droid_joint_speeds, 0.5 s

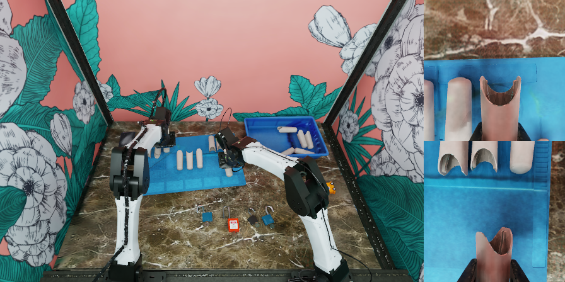R joints 36 130 104 -41 10 28, 445 -16 58, 41 9 -91, 11 -99 -4, 30. L joints -6 136 112 -42 -4 -10, 557 262 47, 41 2 -91, 9 -100 1, 27. Camera -119 64 891, 64 -1 -77, -1 -100 1

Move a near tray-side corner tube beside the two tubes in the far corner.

[0.00, 0.07, 0.00, -0.01, -0.01, -0.01, 0.92, 0.00, 0.06, 0.00, 0.00, 0.00, 0.00, 0.92]
